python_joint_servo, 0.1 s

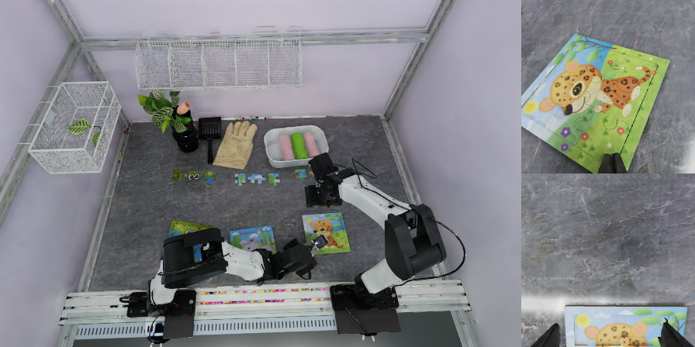R joints 22 90 58 -43 5 18, 303 -199 81, 28 2 -96, 5 -100 0, 66. L joints -80 114 54 24 -20 -5, 147 -165 39, 47 -68 -57, -86 -49 -12, 0. Camera -144 12 970, 53 -1 -85, -3 -100 0
right.servo_j([0.379, 1.565, 1.005, -0.747, 0.089, 0.320])
right.gripper.move(0.066)
left.servo_j([-1.396, 1.992, 0.942, 0.423, -0.345, -0.090])
left.gripper.move(0.000)

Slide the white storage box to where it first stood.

right.servo_j([0.388, 1.645, 1.042, -0.550, 0.146, 0.318])
